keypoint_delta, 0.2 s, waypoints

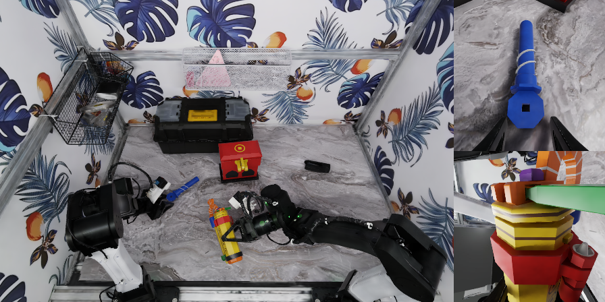R 1 738 265, -91 33 -23, 25 92 31, 41. L -235 882 460, 58 64 50, 68 -5 -73, 48. Camera 900, 0 78 63, 100 0 0

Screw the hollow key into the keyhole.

R500500500510537513489462488 L498498502514477509511471519
